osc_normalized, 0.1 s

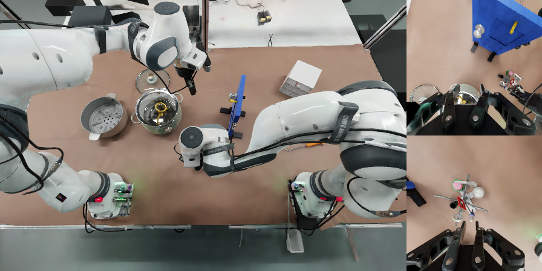R 163 102 114, 13 11 -99, -79 61 -3, 25. L 416 81 301, 0 -12 -99, -95 -30 3, 55. Camera -51 22 935, 35 1 -94, 0 -100 -1

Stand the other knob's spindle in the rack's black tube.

[0.004, -0.062, 0.092, 0.003, 0.009, -0.048, 0.42, 0.056, -0.028, -0.032, -0.103, 0.004, -0.045, -0.29]
